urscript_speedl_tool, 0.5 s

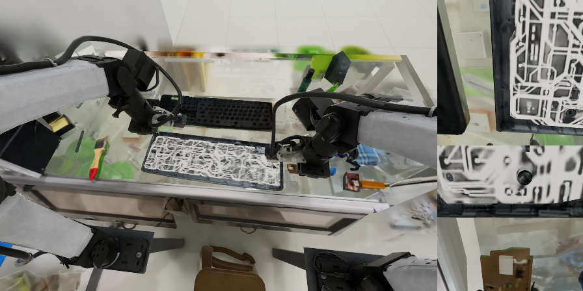R 209 495 178, 0 100 1, 17 -1 99, 27. L -217 472 310, 2 99 13, -13 14 -98, 21. Camera 550, -4 89 46, 100 5 0

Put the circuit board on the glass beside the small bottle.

speedl(in_tool([-0.016, -0.006, 0.038, 0.01, 0.01, 0.00]), a=5) # right
rq_move(211) # right
speedl(in_tool([0.000, 0.000, 0.000, 0.00, 0.00, 0.00]), a=5) # left
rq_move(198) # left
